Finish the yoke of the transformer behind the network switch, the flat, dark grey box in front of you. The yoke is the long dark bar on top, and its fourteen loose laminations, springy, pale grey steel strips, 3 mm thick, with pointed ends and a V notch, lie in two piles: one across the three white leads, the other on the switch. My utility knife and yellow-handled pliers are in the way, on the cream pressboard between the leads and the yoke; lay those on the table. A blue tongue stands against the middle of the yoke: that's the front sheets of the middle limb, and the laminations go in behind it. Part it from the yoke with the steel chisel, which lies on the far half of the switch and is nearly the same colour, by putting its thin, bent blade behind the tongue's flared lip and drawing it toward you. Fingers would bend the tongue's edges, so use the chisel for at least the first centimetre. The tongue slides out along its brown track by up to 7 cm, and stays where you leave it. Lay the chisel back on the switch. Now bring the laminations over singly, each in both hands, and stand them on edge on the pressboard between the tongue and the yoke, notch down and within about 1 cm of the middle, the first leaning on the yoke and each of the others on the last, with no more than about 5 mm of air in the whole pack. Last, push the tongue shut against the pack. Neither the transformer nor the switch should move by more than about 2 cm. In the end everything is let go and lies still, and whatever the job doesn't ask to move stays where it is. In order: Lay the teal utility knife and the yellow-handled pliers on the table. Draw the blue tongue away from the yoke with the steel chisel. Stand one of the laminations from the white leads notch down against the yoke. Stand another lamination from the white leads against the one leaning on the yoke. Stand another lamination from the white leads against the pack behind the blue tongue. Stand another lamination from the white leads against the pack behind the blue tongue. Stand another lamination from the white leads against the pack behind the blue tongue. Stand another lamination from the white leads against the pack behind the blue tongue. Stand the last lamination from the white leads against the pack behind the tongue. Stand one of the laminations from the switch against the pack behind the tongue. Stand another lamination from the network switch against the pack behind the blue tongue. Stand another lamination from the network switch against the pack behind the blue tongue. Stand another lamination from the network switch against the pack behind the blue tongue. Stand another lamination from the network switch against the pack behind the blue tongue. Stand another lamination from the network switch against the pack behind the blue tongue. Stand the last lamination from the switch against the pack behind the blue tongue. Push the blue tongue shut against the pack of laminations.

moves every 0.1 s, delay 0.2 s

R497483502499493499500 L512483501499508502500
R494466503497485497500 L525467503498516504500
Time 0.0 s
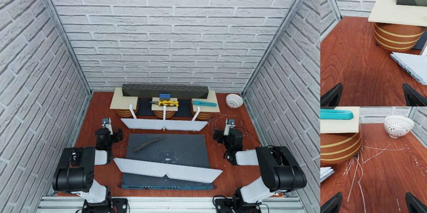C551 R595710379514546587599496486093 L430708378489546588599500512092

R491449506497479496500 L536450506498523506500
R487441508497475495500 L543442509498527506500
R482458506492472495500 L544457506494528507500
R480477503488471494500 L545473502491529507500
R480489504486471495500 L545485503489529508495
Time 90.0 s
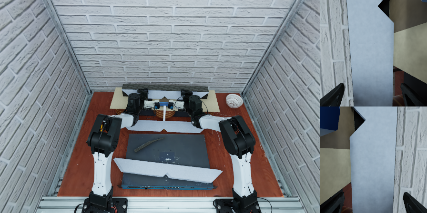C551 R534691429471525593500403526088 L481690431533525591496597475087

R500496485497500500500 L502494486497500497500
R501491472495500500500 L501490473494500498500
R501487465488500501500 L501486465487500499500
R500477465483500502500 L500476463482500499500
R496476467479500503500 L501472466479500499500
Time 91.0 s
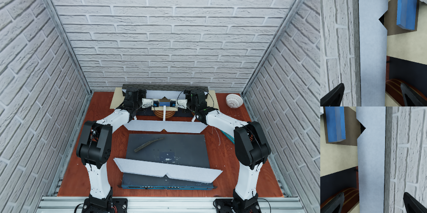C551 R536684416473552581502416554088 L480684417532552579498584446087

R495514456469498502500 L502508455470501500500
R495512455470498503500 L502507454470501500500
R495512455470499503500 L502508454470501500500
R495515455469499503500 L503511454470501500500
R495520455468499502500 L503518454469502500500
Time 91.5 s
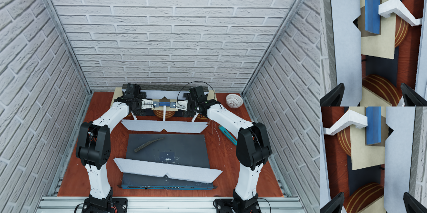C551 R535687405472575560503438579088 L479686407531575558498561421087

R495527455467498502500 L503527454467502500500
R496538456465498501491 L503534454466501501491
R498544456464498501491 L503535455466501501491
R500546461466499501482 L504537460469501500481
R501545466470499502486 L505537465473501500487
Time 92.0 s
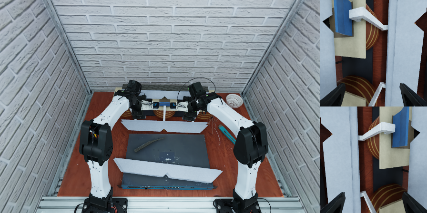C551 R534691394469589534503466594080 L480693396531590531498533406079

R502540471475499502492 L505535470476501499493
R501530477480499502500 L504525475482501499500
R499524482486499502500 L504518481488501499500
R497520485489499502500 L504513484491501499500
R498520486491499502500 L504514486493501499500
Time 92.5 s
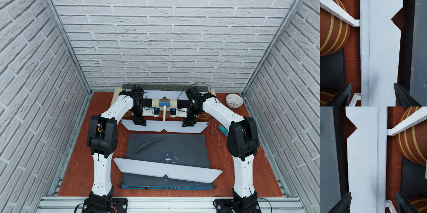C551 R534703388468594512503489599067 L480705390531594510498511401066

R499522487491499501500 L503517486493500499500
R500524487491499500500 L503518486493501499500
R500525487491499500500 L503518486493501499500
R500525486491499500500 L503518487493501499500
R500524486492499501500 L503518486493501500500
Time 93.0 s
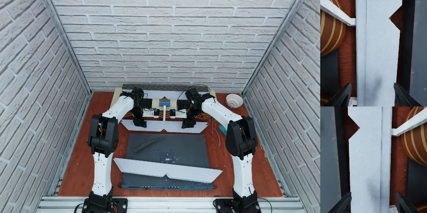C551 R534706387468594509503491600067 L481707389532594508498509400066

R500521487492499501500 L503515486493501500500
R500518487492499500500 L503512486494501500500
R500515488493499500500 L502510486494501500500
R500513488493499500500 L502509486494501500500
R500513488493499500500 L502508486494501500500
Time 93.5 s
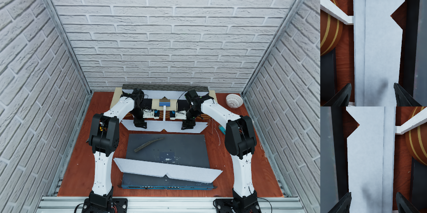C551 R534709387467594508503492600067 L481710389532595507498508400066

R500513487493499500500 L502508486494501500500
R501512488494499500500 L502507487495501500500
R501509489495500500500 L502505490496501499500
R501505493497500500500 L501502493497501500500
R500501497 L501500497
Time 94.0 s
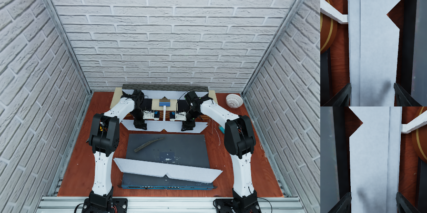C551 R534712384467594504502497600067 L481712386532595503498504400066

hold
hold
L500498502
L500497502
L500497503
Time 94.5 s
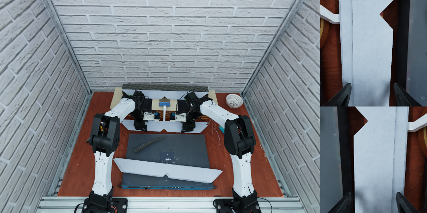C551 R534712384467594503502498600067 L481713385532595501498502400066

L500497503
L500497503
L500498502
hold
hold
hold
